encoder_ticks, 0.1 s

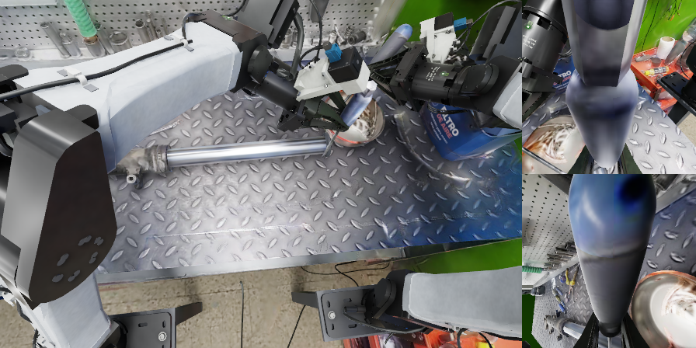R joints -23 90 57 -18 -47 20, 397 -262 154, 68 51 -53, -9 -66 -75, 21. L joints -36 118 93 -34 64 61, 286 -171 180, -35 -86 -38, -91 41 -9, 21. Camera 59 0 552, 37 -8 -93, -10 -99 5
1791,3074,2701,1842,1514,2276,21,1633,3388,3110,1664,2776,2742,21

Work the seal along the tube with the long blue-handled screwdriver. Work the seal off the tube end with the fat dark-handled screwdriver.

1809,3038,2653,1863,1601,2451,0,1633,3388,3110,1664,2776,2742,0
